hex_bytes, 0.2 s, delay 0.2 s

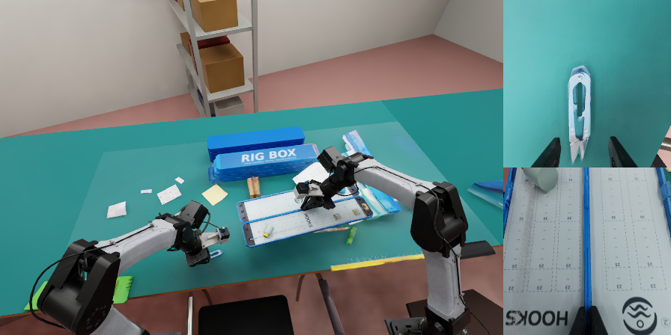R 166 736 447, -62 76 -17, -24 2 97, 6. L -182 812 312, 18 98 6, 37 -1 -93, 42. Camera 848, -2 76 65, 100 3 0

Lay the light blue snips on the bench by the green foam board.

800800800800800800FFF7F77FC8448008008008DA
